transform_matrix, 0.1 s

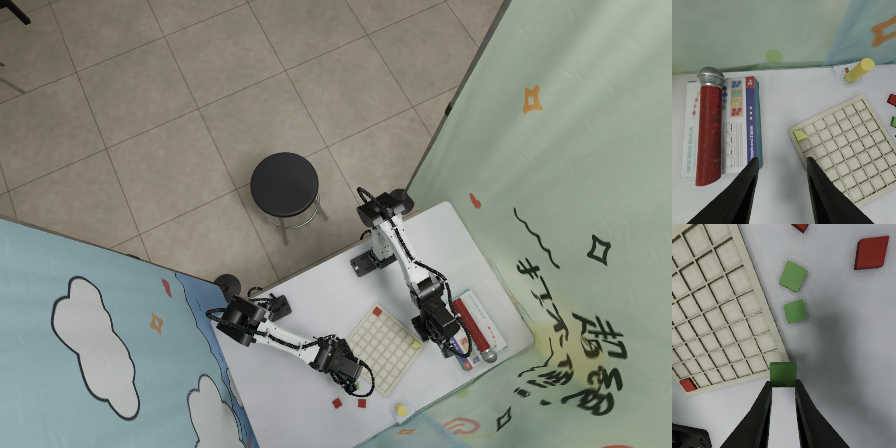R 236 -48 62, 17 14 -98, 4 -99 -13, 23. L 306 237 151, 57 -1 -82, -5 -100 -2, 50. Camera 133 -10 1358, -22 11 -97, 46 89 0
right matrix: 0.984 0.045 0.174 0.236 0.021 -0.991 0.136 -0.048 0.178 -0.130 -0.975 0.062; gripper: 0.023
left matrix: 0.820 -0.049 0.570 0.306 -0.050 -0.999 -0.015 0.237 0.570 -0.016 -0.822 0.151; gripper: 0.050

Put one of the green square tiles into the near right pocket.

right matrix: 0.976 0.206 0.074 0.220 0.190 -0.966 0.173 -0.033 0.107 -0.155 -0.982 0.058; gripper: 0.013
left matrix: 0.839 -0.032 0.543 0.281 -0.025 -0.999 -0.020 0.266 0.543 0.003 -0.840 0.175
